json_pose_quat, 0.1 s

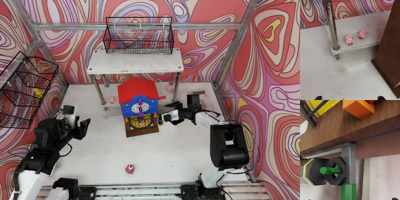R 391 -162 122, 44 71 -55, 69 12 71, 70. L 264 248 256, 88 -24 -42, -26 -97 0, 50. Camera -123 -58 873, 63 -1 -78, -2 -100 -1
{"right": {"position": [0.391, -0.162, 0.122], "rotation": [0.003, 0.462, 0.750, 0.474], "gripper": 0.070}, "left": {"position": [0.264, 0.248, 0.256], "rotation": [0.072, 0.834, -0.108, 0.536], "gripper": 0.050}}

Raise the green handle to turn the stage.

{"right": {"position": [0.389, -0.163, 0.119], "rotation": [0.002, 0.464, 0.750, 0.472]}}
